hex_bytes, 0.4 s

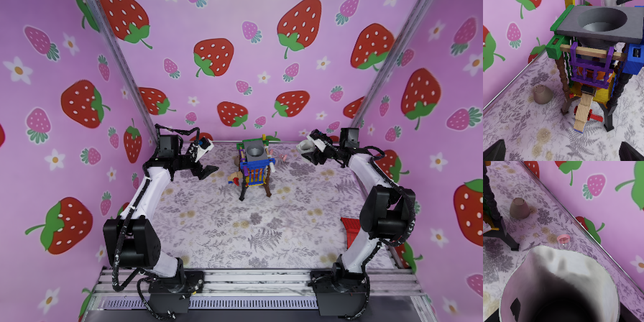R 300 656 612, -60 51 61, 60 -22 77, 70. L -132 615 519, 71 49 51, 50 15 -85, 94. Camera 882, -1 77 64, 100 1 0

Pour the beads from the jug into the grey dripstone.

61795888D7428CE92EB10800800800800800800002
